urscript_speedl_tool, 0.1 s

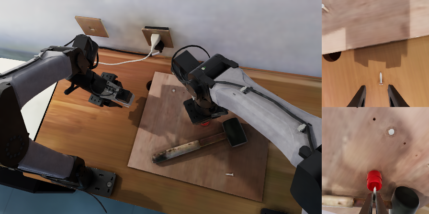R 61 641 189, 5 100 -2, 93 -4 35, 7. L -202 670 258, 46 88 -12, -41 8 -91, 35. Camera 709, -10 94 32, 99 11 0

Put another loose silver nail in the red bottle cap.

speedl(in_tool([-0.005, 0.003, 0.013, -0.01, -0.08, -0.01]), a=5) # right
rq_move(255) # right
speedl(in_tool([0.000, 0.000, 0.000, 0.00, 0.00, 0.00]), a=5) # left
rq_move(161) # left
